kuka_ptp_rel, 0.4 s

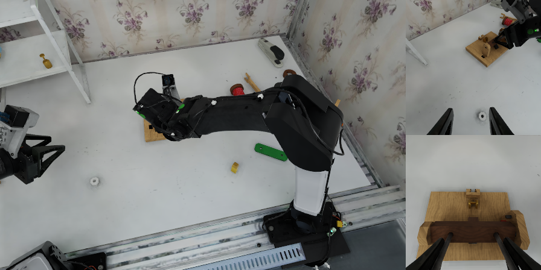R joints 51 107 71 -20 38 41, 359 -26 101, 75 -5 -66, -5 -100 2, 72. L joints 22 55 47 -50 51 50, 245 260 205, 60 -60 -53, -71 -70 0, 43. Camera -115 -8 712, 52 -12 -84, -21 -98 0

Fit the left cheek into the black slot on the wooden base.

R: PTP_REL {A1 3.40, A2 0.67, A3 -11.31, A4 23.14, A5 9.78, A6 -5.93}
R: GRIP(30.5)
